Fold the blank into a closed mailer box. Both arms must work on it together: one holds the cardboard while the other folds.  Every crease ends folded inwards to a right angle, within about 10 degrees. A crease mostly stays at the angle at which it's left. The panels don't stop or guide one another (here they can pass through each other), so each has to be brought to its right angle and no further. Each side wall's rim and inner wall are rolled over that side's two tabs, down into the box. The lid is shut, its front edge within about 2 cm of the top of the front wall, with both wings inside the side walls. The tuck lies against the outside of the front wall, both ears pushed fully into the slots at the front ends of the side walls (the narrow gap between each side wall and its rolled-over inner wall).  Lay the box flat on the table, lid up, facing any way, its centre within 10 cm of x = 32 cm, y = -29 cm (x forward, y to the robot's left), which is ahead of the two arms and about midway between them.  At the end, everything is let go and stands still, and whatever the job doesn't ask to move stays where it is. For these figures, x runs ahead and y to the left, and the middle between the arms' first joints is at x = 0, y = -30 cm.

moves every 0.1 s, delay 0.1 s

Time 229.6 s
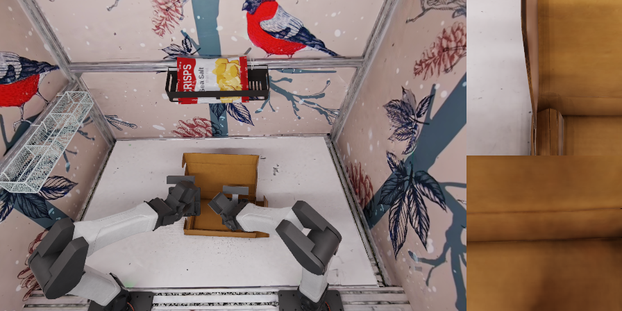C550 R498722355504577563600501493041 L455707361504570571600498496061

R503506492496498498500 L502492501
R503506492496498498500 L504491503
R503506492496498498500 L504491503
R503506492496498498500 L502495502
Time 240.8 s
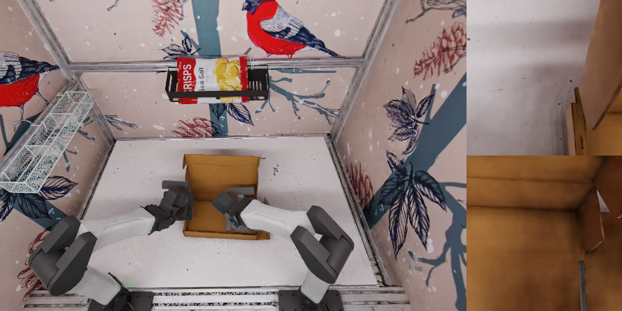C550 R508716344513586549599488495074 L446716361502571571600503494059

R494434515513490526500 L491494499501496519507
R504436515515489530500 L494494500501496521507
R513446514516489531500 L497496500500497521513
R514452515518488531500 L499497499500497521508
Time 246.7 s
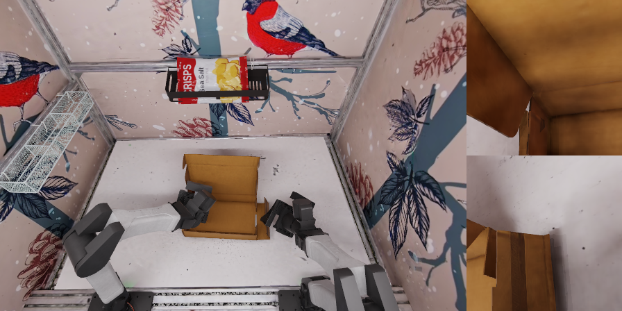C550 R530717348462565565580559487073 L453717362484567573594532492074

R492471522509500501500 L498505498
R494470524510501501500 L499503499
R495470524511501501500 L499502499
R495470523511501501500 L499502499
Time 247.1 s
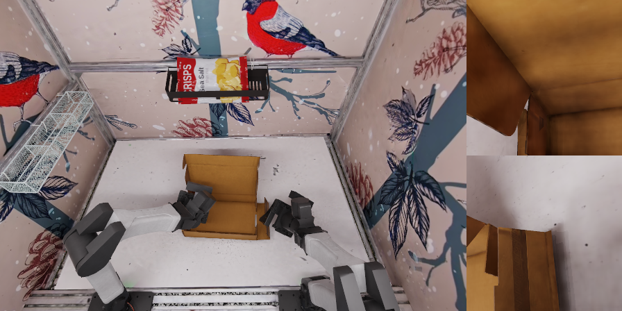C550 R529717348461567564580559487073 L453718362483567573594532492074

R496470523511501500500 L499502499
R496470523511501500500 L499502499
R496470523511501500500 L499502499
R497473521511502500500 L499502499
R500481515509502500500 L499502499
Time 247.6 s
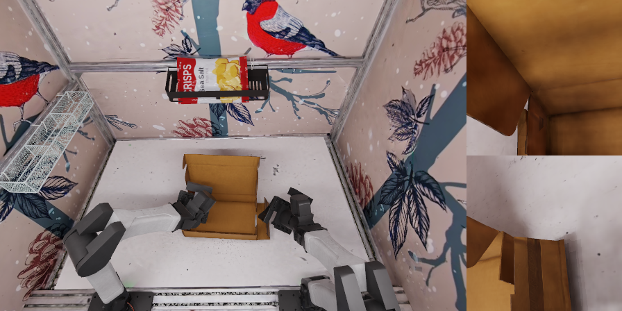C550 R528713351460565565579560489073 L453718362483567573594532492074

R501488509506502500500 L499502499
R502492507505501500500 L498502499
R501494506504501500500 L498502499
R500495505503500500500 L498502499
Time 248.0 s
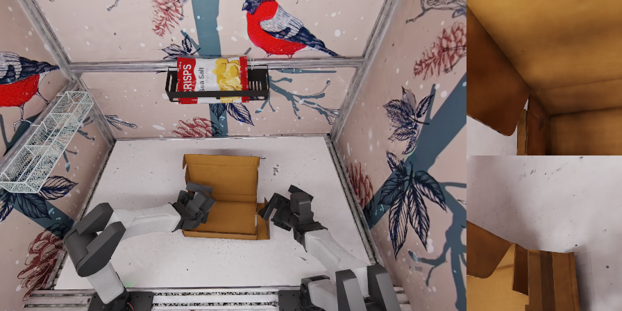C550 R528711353461562568579560491073 L453718362483567573594532492074

R500496504 L499502499
R500498502 L498502499
L498502499
L498502499
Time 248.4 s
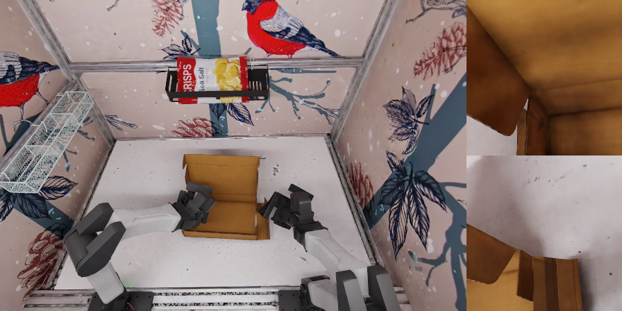C550 R528710354461561569579560492073 L453718362483567573594532492074

L498502499
L499502499
R497501500 L498502499
R494501500 L498502499
R491501501 L498502499
R489502502 L498502499
R491503502 L498502499
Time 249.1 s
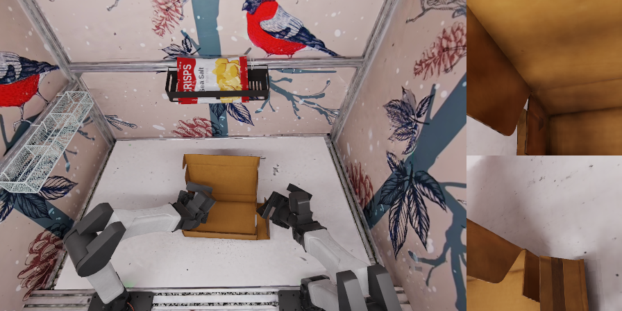C550 R526709354460560570580560494073 L453718362483567573594532492074

R493504503 L498502499
R495503501 L498502499
R495502501 L499502499
R495501500 L498502499
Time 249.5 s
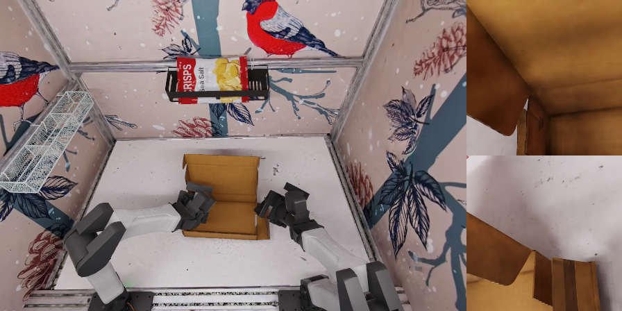C550 R524708355460559570580560494073 L453718362483567573594532492074

R495500499 L498502499
R495501498497502500500 L498502499
R495501497496502500500 L498502499
R494502495496501500500 L498502499
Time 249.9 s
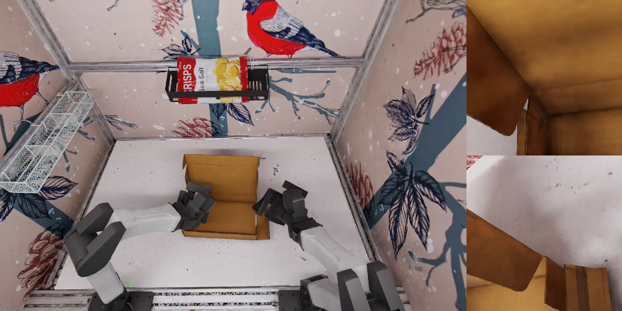C550 R522706356460558571579561495073 L453718362483567573594532492074

R494501495495501500500 L498502499
R494502494495501499500 L498502499
R495503493495501499500 L498502499
R496505492494501499500 L498502499
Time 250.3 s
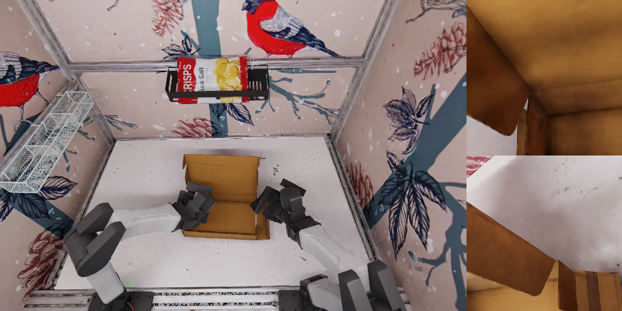C550 R520703357460556573579561496073 L453718362483567573594532492074

R497507491493501499500 L498502499
R498507491494501499500 L498502499
R498507491494501499500 L498502499
R500509491494501499500 L498502499
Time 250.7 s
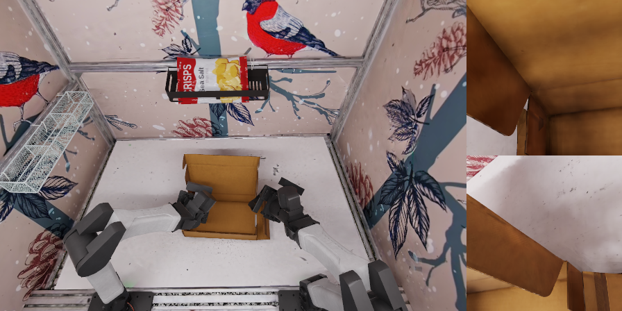C550 R518702357460556573579561496073 L453718362483567573594532492074

R501509491494501499500 L498502499
R501509492494501499500 L498502499
R501509492494500499500 L498502499
R501508492495500499500 L498502499
